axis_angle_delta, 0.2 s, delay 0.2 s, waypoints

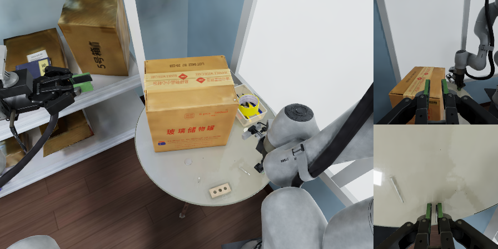R 297 -349 13, -3 -1 -100, 49 -87 0, 14. L 432 161 420, 13 -99 0, -99 -13 0, 25. Camera 8 2 838, 54 -11 -84, -18 -98 1

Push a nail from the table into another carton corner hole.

right position: 1.2 0.2 0.4; rotation: 0.22 -0.97 -0.09 1.9; gripper: 1.4
left rotation: 0.65 0.50 0.57 0.1; gripper: 2.5
